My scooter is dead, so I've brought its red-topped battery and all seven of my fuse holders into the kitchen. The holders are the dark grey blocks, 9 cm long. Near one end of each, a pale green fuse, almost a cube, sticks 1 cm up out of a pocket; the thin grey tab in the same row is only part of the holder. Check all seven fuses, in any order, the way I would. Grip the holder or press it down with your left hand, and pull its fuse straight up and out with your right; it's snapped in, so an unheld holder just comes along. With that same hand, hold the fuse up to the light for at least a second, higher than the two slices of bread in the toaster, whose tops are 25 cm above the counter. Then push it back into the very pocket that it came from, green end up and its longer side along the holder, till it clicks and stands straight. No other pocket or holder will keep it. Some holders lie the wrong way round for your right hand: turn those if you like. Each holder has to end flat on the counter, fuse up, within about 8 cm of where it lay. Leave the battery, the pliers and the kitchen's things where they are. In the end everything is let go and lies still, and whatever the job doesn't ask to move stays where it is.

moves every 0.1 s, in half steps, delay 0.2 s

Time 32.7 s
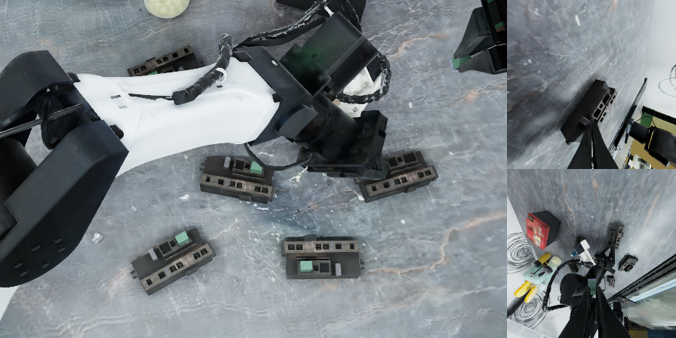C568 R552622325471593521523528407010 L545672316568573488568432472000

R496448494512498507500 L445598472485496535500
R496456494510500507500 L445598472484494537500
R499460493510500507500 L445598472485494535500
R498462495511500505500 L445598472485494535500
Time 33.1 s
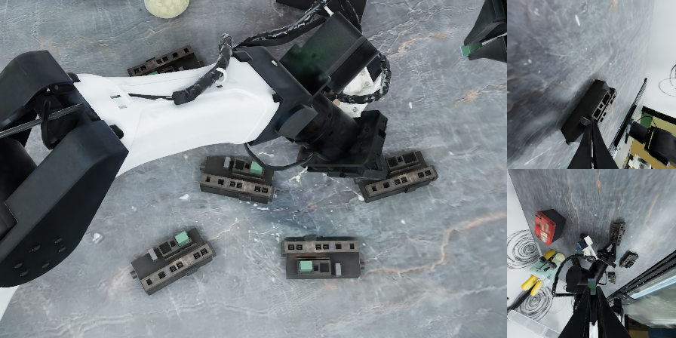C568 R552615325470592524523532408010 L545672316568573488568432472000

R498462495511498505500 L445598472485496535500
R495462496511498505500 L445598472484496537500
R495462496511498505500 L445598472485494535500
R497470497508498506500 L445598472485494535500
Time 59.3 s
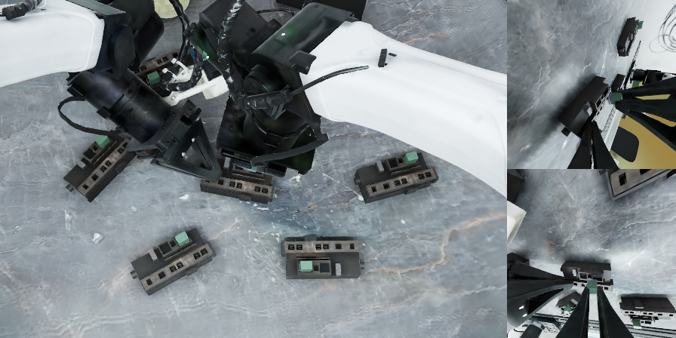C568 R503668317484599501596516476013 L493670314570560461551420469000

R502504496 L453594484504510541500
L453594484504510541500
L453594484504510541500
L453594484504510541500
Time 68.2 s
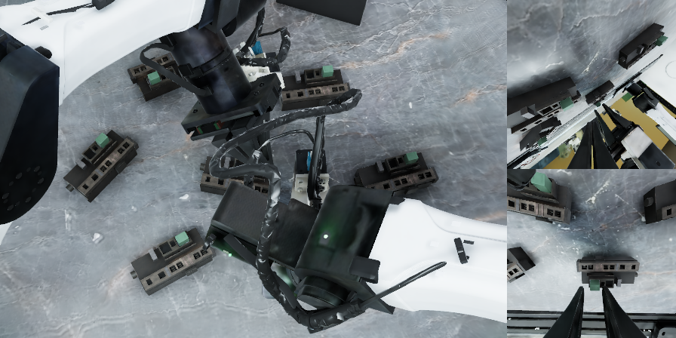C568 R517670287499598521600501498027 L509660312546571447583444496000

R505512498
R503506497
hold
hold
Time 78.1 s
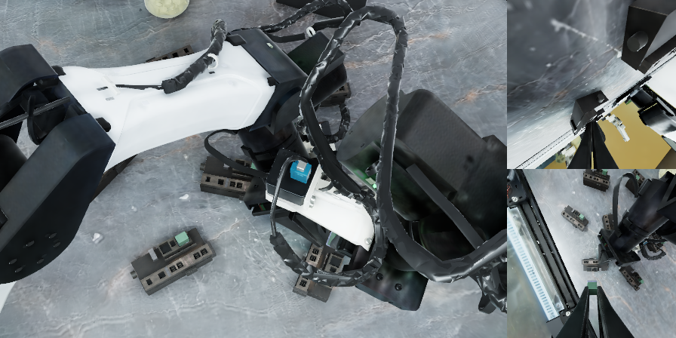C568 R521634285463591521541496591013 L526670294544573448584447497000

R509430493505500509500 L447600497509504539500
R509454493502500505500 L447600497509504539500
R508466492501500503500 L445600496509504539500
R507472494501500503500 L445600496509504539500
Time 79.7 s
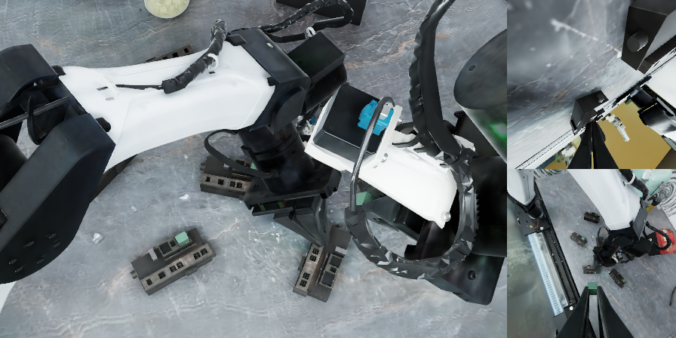C568 R522607284450582529542493591013 L526670294544573448584447497000

R497506503 L447600497509504539500
R498504504 L445600496509504539500
L447600497509504539500
L447600497509504539500
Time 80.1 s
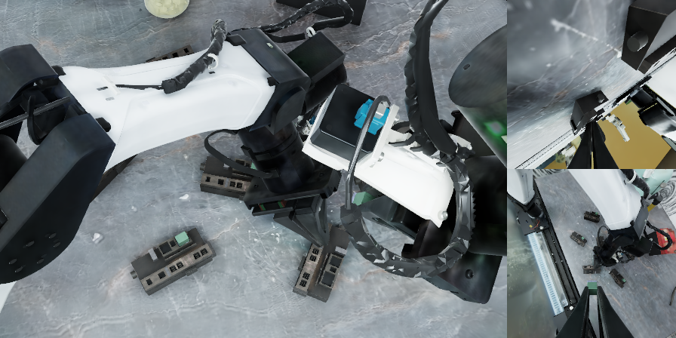C568 R522608284451582529542493591013 L526670294544573448584447497000

L447600497509504539500
L447600497509504539500
L447600497509504539500
L447600497509504539500
L447600497509504539500
L447600497509504539500
L445600496509504539500
L447600497509504539500
L445600496509504539500
L447600497509504539500
L447600497509504539500
L445600496509504539500
R498532499502500496500 L447600497509504539500
R498562499501500494500 L445600496509504539500
R500582500501500492500 L447600497509504539500
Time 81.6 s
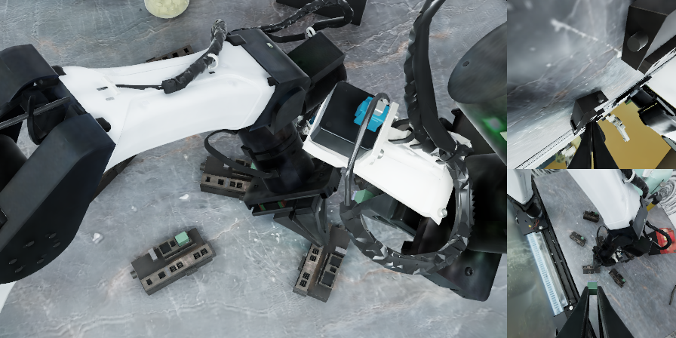C568 R522608285451582529542493590013 L526670294544573448584447497000

R499580502505500493500 L447600497509504539500
R496572505508500497500 L447600497509504539500
R493570506510502498500 L447600497509504539500
R492572508510502498500 L447600497509504539500
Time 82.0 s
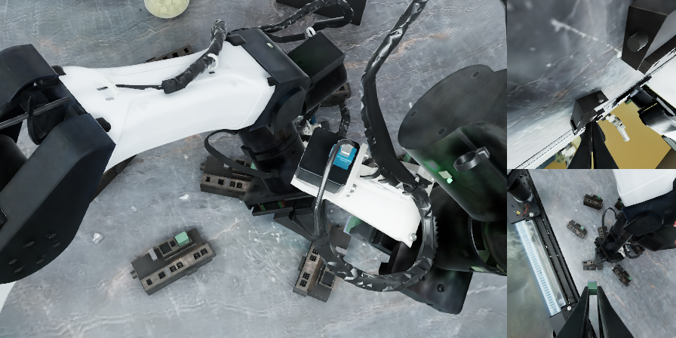C568 R523625284458587526541492591013 L526670294544573448584447497000

R492572508508504497500 L445600496509504539500
R493572510508504497500 L445600496509504539500
R492572509508506497500 L447600497509504539500
R492574509510506498500 L447600497509504539500
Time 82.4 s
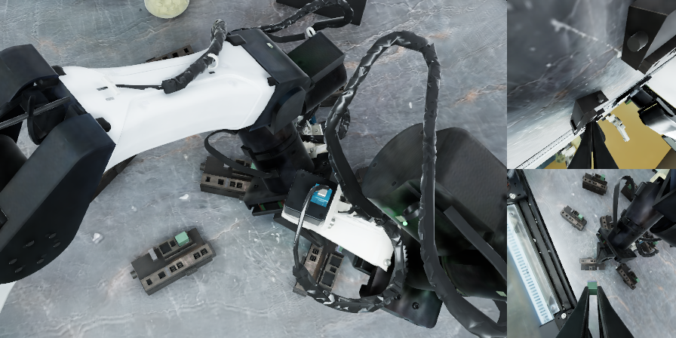C568 R524638283462589527540489591013 L526670294544573448584447497000

R492574509510506498500 L447600497509504539500
R491572511508506497500 L447600497509504539500
R491566511507506499500 L447600497509504539500
R489556510507506499500 L447600497509504539500
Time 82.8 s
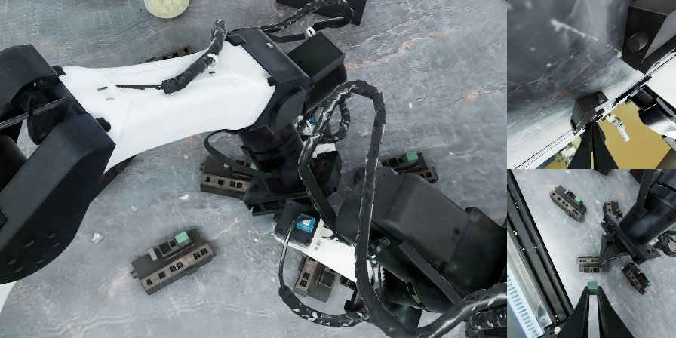C568 R525651283467590528540486591013 L526670294544573448584447497000

R490544509506506501500 L447600497509504539500
R490532509506504501500 L447600497509504539500
R492526508506504502500 L447600497509504539500
R496524505506504502500 L447600497509504539500
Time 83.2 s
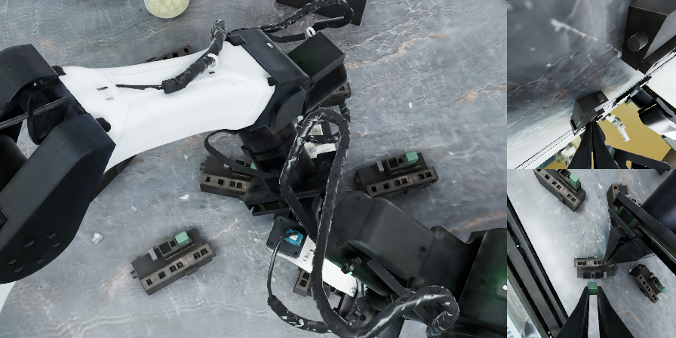C568 R524662284470591530540484590013 L526670294544573448584447497000

R497522503 L445600496509504539500
R498520504 L447600497509504539500
R498518504 L447600497509504539500
R499518502 L447600497509504539500
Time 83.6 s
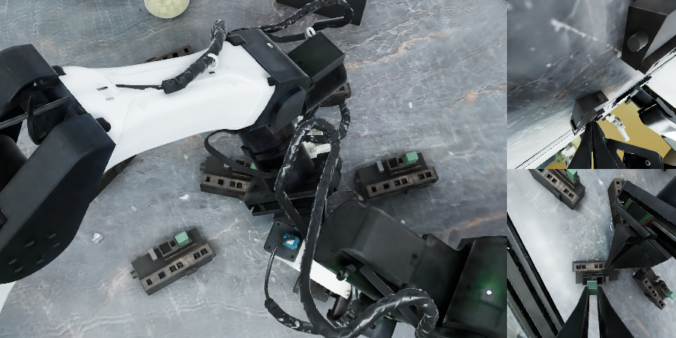C568 R524666284469590531541483590013 L526670294544573448584447497000

R502520501 L445600496509504539500
R502514501 L447600497509504539500
R502508501 L447600497509504539500
L445600496509504539500
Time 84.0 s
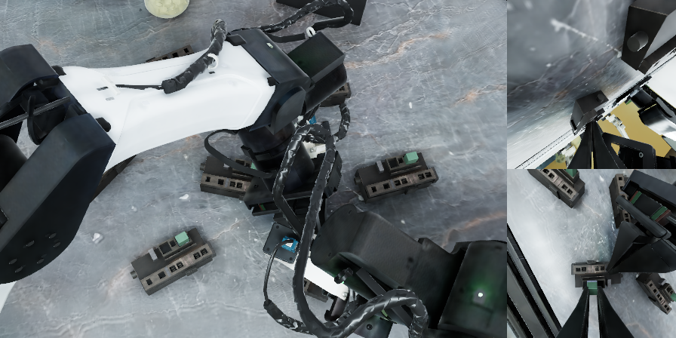C568 R524668285469590531541483590013 L526670294544573448584447497000

L447600497509504539500
R503504499 L447600497509504539500
R503504499 L445600496509504539500
R503504499 L445600496509504539500
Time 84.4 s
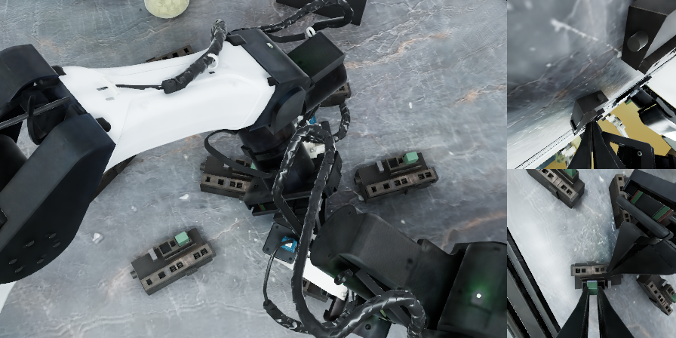C568 R523668285469589532541482589013 L526670294544573448584447497000

L445600496509504539500
L447600497509504539500
L445600496509504539500
L447600497509504539500
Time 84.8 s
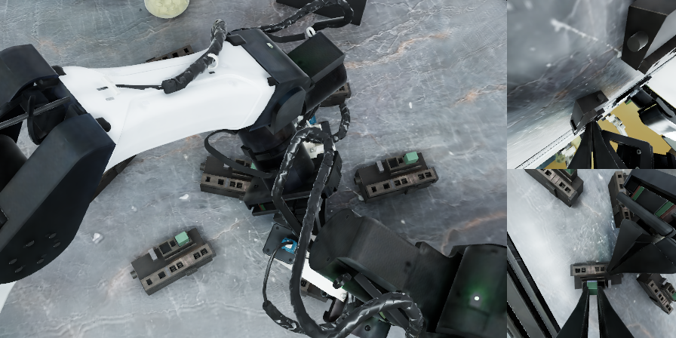C568 R524669285470589533542482589013 L526670294544573448584447497000

R499502497498498499500 L445600496509504539500
R498504495496498500500 L445600496509504539500
R499506493 L445600496509504539500
R500506491 L447600497509504539500
R505510483490496498500 L447600497509504539500
R512514472485494495500 L447600497509504539500
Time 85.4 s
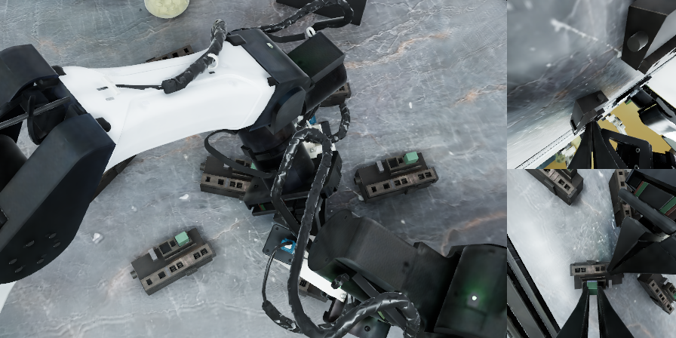C568 R524669285470590532542482589013 L526670294544573448584447497000

R514514469482494492500 L447600497509504539500
R520518465481494489500 L447600497509504539500
R519514471484494491500 L447600497509504539500
R519514471484494491500 L445600496509504539500
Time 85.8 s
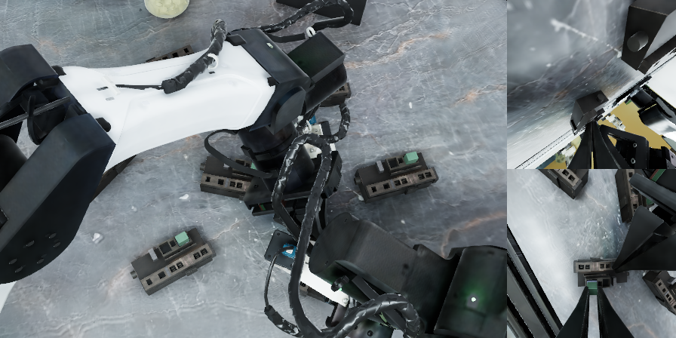C568 R525670283471591529541484590013 L526670294544573448584447497000

R527520462472494484500 L447600497509504539500
R539526451459494474500 L447600497509504539500
R538526453453496469500 L447600497509504539500
R536524452449496467500 L447600497509504539500
R532522462454498471500 L445600496509504539500
R527518468461498474500 L445600496509504539500
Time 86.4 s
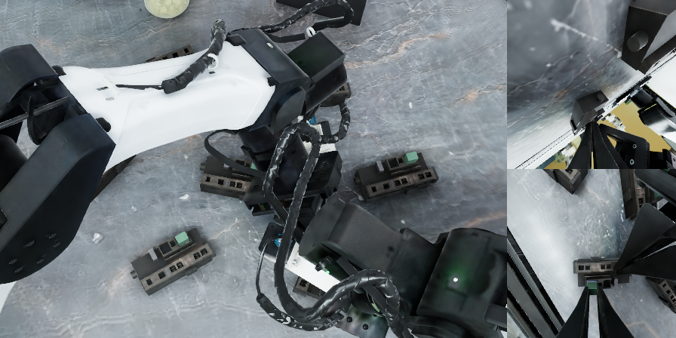C568 R524671283476595522541489590013 L526670294544573448584447497000

R523514473468496479500 L447600497509504539500
R522514475475496483500 L445600496509504539500
R518514479481496488500 L445600496509504539500
R514512482486498492500 L445600496509504539500
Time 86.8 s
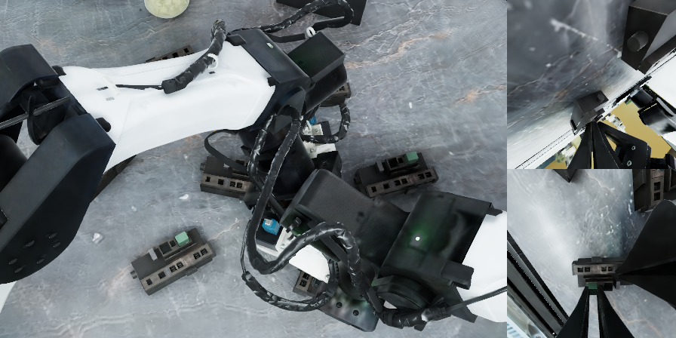C568 R525672283484598512542496591013 L526670294544573448584447497000

R512512488489498495500 L445600496509504539500
R508510492493498497500 L445600496509504539500
R507510494493498497500 L445600496509504539500
R509512493493498495500 L447600497509504539500
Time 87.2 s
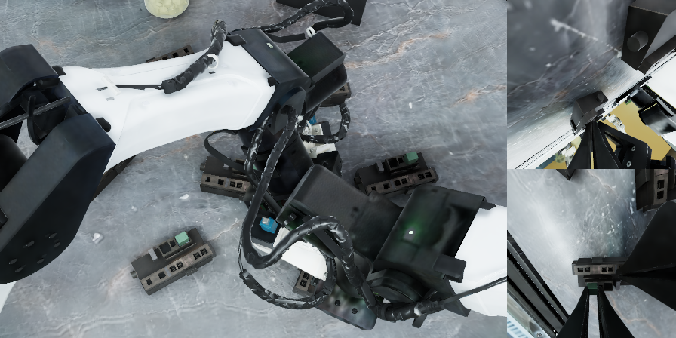C568 R525672283485598511542497591013 L526670294544573448584447497000

R508512492493498495500 L447600497509504539500
R509512493493498495500 L447600497509504539500
R509512493493498495500 L445600496509504539500
R509512493493498495500 L447600497509504539500
R509512493493498495500 L445600496509504539500
R509512493493498495500 L447600497509504539500
R509512493493498495500 L445600496509504539500
R506508496494498498515 L460574496505504528500
R503504499498500499515 L475546498504502517500
R500500500500500500511 L488526497500502509500
R500492500 L496498500498502504500
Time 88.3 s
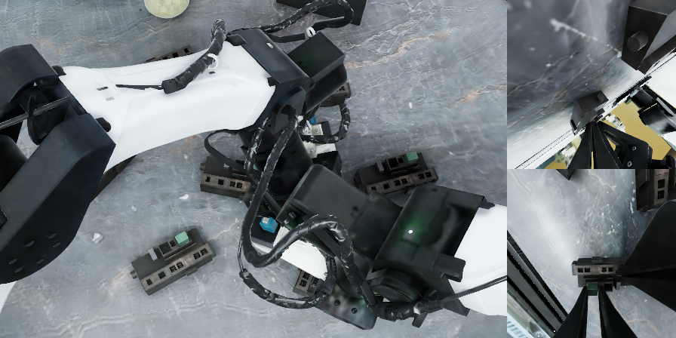C568 R525672283485598510542497591021 L526670294544573448584447497000

R500486500 L503470503498500499500
R500482500 L508442506496500494500
R500482500 L510444507499500493500
R500442500 L511410516500500491500
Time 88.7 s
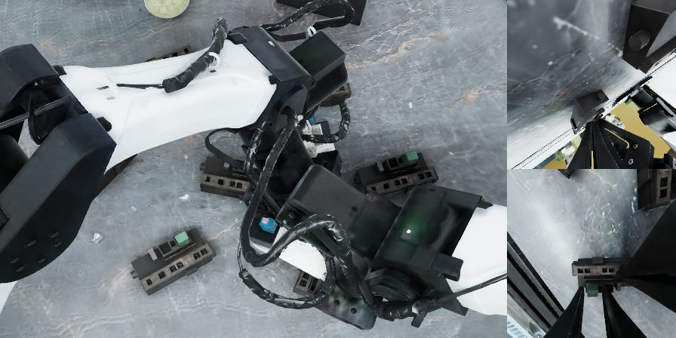C568 R525673283485598510542497591027 L525670294543573447585448497000

R499402502 L507380518500500491500
R506402496503504503500 L479388519503500488500
R521428487503510503500 L442416514505498489500
R542466474501512498500 L407446508504496491500
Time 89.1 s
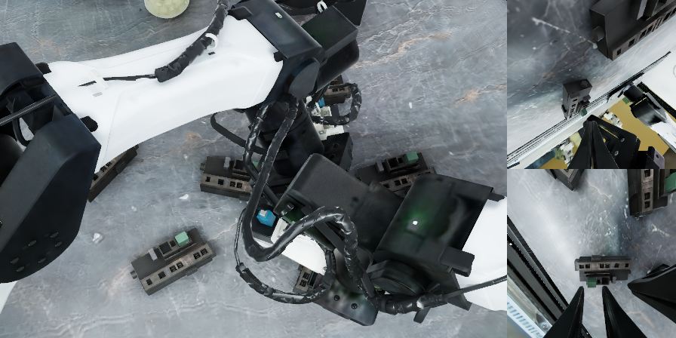C568 R523665284483598511542497591027 L527660296544573447585447496000

R539484475498512495500 L426456509506498492500
R530490480500514496500 L432460510513500486500
R520490485503516499500 L431466507518500484500
R515488485504520502500 L416470503518500484500
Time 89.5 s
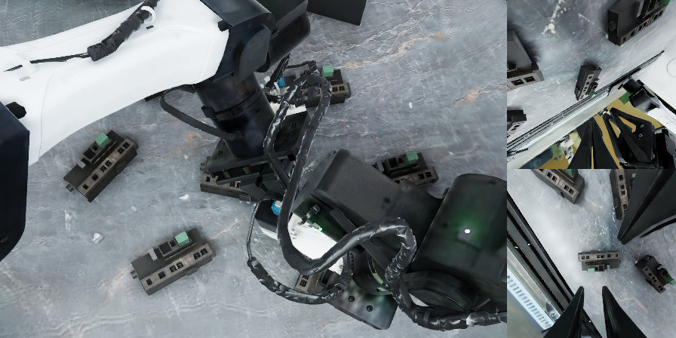C568 R525658283481597515547495588027 L515655298546573449585447499000

R514488488504518502500 L438468512521500483500
R505490493505520504500 L441472516523498482500
R499492497507524505500 L435480509526500481500
R492492499508526506500 L420486504525498483500
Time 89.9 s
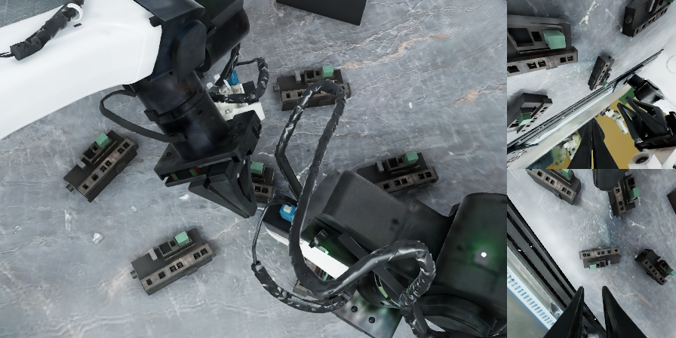C568 R526657281481596519553494585027 L503653298548573452583444499000

R490490502509522508500 L440480513525498483500
R476494509510526511500 L443486510528498481500
R461498514512530514500 L438496502530500480500
R449500517513532514500 L427502492532498481500
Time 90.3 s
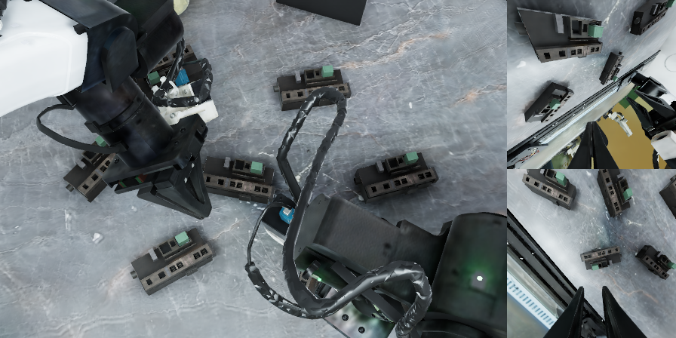C568 R524656280481595524561492579027 L491653297553574459581441498000

R433506523514534517500 L434506496535496480500
R419504530516536522500 L450510494537496479500
R405500537517536525500 L458516491537498479500
R425488533514528523500 L478506501529500482500
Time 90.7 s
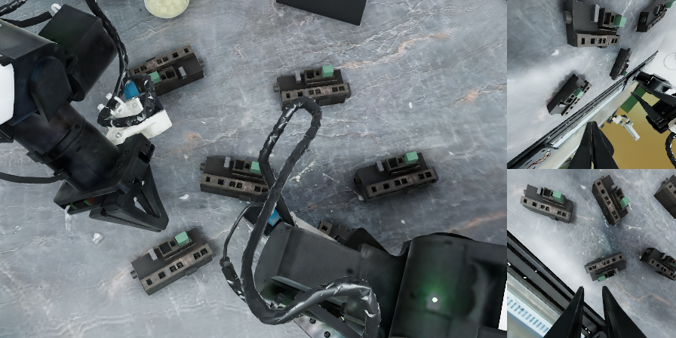C568 R517659281481593531570491570027 L479656294558574467578437495000

R420486535514524523500 L489504506529500484500
R417490536514522523500 L497508503529500484500
R408498536513522521500 L493514491527498483500
R424496530512518518500 L497506497524496484500
